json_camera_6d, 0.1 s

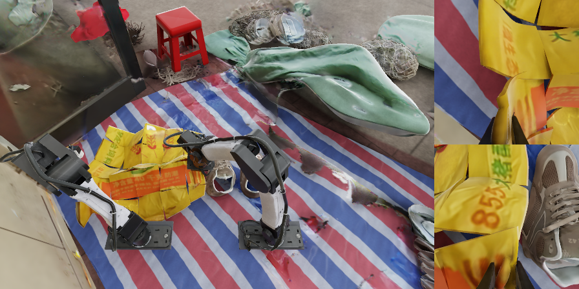R -76 91 969, -13 28 95, 99 4 12, 19. L -533 141 926, 12 39 91, 99 -14 -7, 13. Camera 1020, 1 -55 -83
{"right": {"position": [-0.076, 0.091, 0.969], "rotation": [0.006, -0.958, 0.288, 0.992, 0.042, 0.119], "gripper": 0.019}, "left": {"position": [-0.533, 0.141, 0.926], "rotation": [-0.105, -0.910, 0.402, 0.987, -0.145, -0.071], "gripper": 0.013}}

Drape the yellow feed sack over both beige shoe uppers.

{"right": {"position": [-0.078, 0.046, 0.955], "rotation": [0.012, -0.975, 0.220, 0.986, 0.048, 0.158], "gripper": 0.000}, "left": {"position": [-0.559, 0.098, 0.899], "rotation": [-0.084, -0.937, 0.340, 0.996, -0.075, 0.041], "gripper": 0.000}}
